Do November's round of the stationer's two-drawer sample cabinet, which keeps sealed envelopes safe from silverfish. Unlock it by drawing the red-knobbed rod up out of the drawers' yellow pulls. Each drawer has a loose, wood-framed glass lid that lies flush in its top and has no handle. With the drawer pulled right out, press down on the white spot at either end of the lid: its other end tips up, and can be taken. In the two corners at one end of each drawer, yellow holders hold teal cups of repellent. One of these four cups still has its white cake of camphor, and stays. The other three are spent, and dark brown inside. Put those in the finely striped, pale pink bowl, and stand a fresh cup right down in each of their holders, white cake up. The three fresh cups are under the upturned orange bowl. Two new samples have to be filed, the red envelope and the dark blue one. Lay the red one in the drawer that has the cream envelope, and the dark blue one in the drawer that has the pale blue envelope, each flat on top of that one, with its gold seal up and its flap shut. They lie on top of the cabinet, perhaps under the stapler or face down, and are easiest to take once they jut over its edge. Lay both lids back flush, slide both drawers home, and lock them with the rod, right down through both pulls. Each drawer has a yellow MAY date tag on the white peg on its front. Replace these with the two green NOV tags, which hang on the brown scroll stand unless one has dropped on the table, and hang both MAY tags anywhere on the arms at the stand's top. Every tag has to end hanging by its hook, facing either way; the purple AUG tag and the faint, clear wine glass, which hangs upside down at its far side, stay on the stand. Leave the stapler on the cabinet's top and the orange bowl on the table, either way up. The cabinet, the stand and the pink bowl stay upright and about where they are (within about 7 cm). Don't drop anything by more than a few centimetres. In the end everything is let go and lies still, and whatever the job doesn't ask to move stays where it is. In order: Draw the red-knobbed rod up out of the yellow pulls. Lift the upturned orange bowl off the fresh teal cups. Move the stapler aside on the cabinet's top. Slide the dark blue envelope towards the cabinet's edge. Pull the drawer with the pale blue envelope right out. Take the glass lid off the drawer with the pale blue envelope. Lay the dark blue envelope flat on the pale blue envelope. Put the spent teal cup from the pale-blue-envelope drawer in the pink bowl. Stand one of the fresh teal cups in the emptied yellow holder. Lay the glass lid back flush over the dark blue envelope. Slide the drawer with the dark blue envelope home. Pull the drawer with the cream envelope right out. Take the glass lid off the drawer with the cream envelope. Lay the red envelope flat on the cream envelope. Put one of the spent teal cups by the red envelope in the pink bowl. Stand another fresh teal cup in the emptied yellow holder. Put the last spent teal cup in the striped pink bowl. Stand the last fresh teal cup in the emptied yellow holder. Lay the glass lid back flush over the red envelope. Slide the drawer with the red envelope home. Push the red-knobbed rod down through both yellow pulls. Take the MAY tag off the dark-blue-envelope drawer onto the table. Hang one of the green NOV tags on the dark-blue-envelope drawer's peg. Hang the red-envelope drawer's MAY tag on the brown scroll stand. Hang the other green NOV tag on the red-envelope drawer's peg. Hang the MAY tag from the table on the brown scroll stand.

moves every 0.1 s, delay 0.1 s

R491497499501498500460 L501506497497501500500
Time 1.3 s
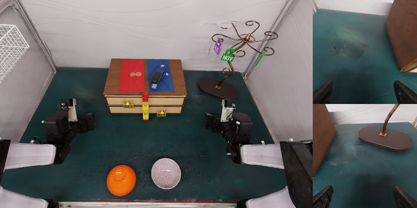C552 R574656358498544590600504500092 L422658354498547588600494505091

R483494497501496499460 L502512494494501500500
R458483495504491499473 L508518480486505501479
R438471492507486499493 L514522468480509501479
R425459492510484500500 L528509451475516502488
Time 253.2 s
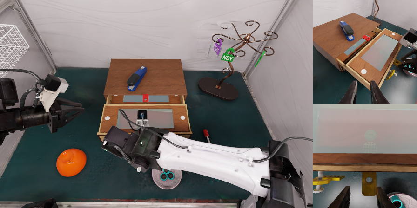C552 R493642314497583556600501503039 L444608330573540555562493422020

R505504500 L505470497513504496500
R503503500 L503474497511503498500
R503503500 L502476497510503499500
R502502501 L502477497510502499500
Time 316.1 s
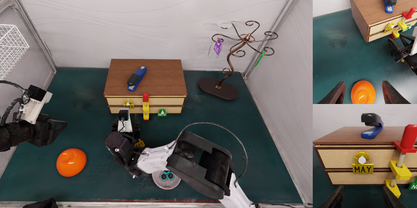C552 R476647349499512599600500501057 L426615320527567569593501463056

hold
R498503511500499499500
R496506522499498499500
R496509532
R498510539
R501508534
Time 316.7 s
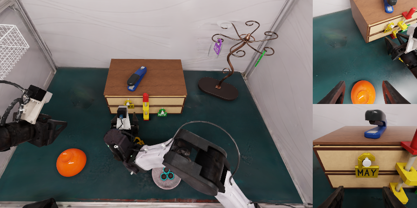C552 R474649355499512599600500502057 L426615320527567569593501463056

R500506526500499500500
R498503514
R497501508
R498500505
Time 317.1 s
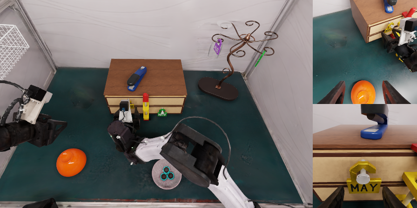C552 R475651361499512599600499501057 L426615320527567569593501463056

R498499504
R499499504
R499500503
R500500503
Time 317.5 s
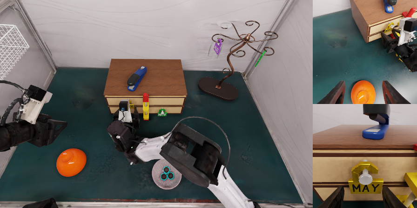C552 R474651361499512599600500502057 L426615320527567569593501463056

R501500503
R501500503
R501500502
hold
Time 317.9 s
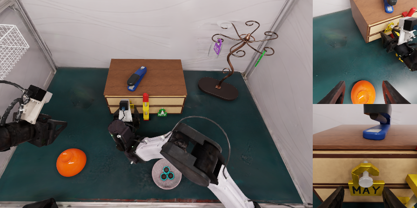C552 R474651362498512599600500502057 L426615320527567569593501463056

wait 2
R500500500500500500495
R500500500500500500495
R500500500500500499491
R500500499500500499491
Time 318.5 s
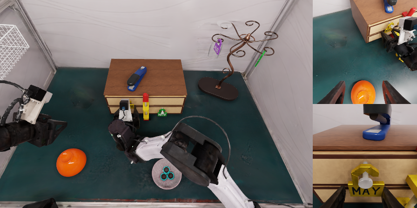C552 R474651362498512599600500502050 L426615320527567569593501463056

R500500500500500500491
R500500499500500500491
R500501500500500500491
R500500500500500500495
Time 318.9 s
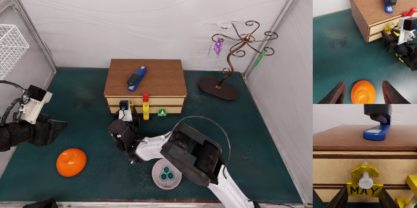C552 R474651362497512599600500503045 L426615320527567569593501463056

R500500499500500500495
R500497499499500500495
R501493499499500499506
R501489499
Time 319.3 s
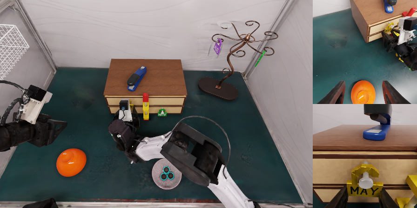C552 R474651362497512599600500503045 L426615320527567569593501463056

R501485499500500500500
R501485500
R501485500
R500485499
R500485499
R501485499
R500486500
R500487500
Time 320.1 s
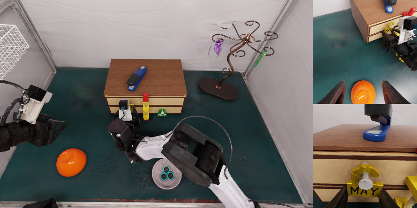C552 R475649362498513599600498503045 L426615320527567569593501463056

R500492500
R500497500
hold
hold
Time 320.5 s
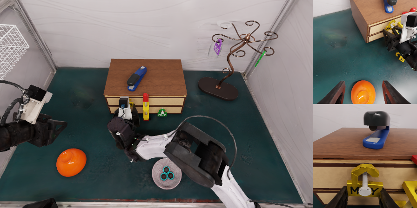C552 R475647362498513599600499503045 L426615320527567569593501463056

R496501499500500500500
R493504499
R488503499
R484502500
R480502500
R478503498
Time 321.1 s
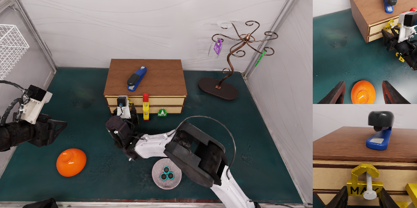C552 R472647363498514599600497503045 L426615320527567569593501463056

R478503496
R479504495502500503500
R482504494501499503500
R481503494501497503500
